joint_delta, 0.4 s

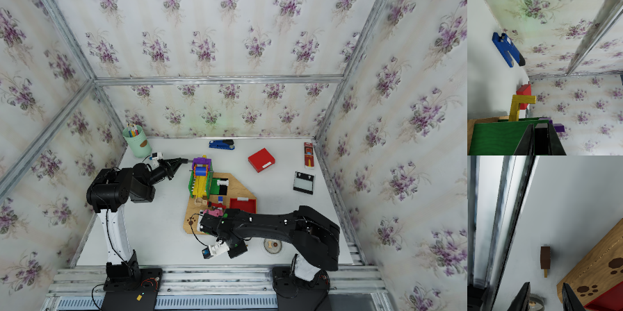R joints 69 94 59 -59 3 -44, 102 -68 67, 4 -8 -100, 92 38 0, 31. L joints 3 126 49 78 51 -90, 476 195 127, 67 -75 1, -2 0 100, 14. Camera -127 -60 887, 64 -1 -77, -1 -100 0

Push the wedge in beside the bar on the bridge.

R500500500500500500501 L474507491532473493486
